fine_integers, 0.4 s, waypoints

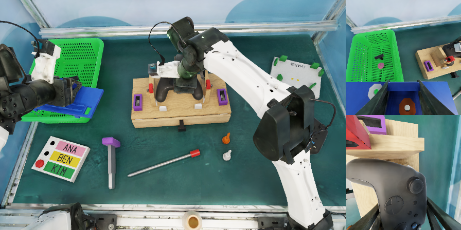R 442 20 123, 28 27 -92, 96 -1 29, 72. L 343 317 246, 73 -14 -67, -19 -98 0, 52. Camera 2 6 708, 47 5 -88, 2 -100 -5
44187,1961,12288,21280,22027,6221,7211,34328,31746,24612,27906,-2602,12362,5200

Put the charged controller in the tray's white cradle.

44472,1755,10086,21471,21952,6212,6110,34328,31719,24624,27887,-2616,12379,4578
